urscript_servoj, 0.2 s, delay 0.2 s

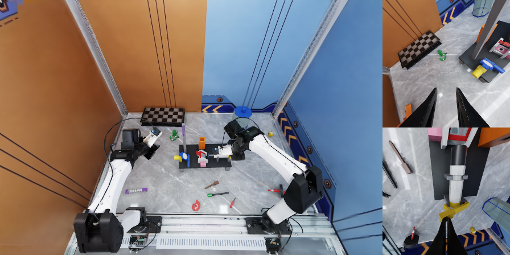R joints 29 93 82 -67 4 -65, 298 -155 160, 22 2 -98, 97 5 22, 2. L joints 0 67 55 -34 22 37, 328 249 206, 66 -36 -66, -62 -76 -21, 35. Camera -131 52 897, 64 1 -77, 1 -100 -1
servoj([0.5057, 1.6176, 1.4288, -1.1774, 0.0740, -1.1285]) # right
rq_move(248) # right
servoj([0.0075, 1.1622, 0.9552, -0.5941, 0.3844, 0.6481]) # left
rq_move(160) # left

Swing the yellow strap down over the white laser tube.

servoj([0.5279, 1.5946, 1.3330, -1.1091, 0.0957, -1.0968]) # right
rq_move(247) # right
rq_move(162) # left
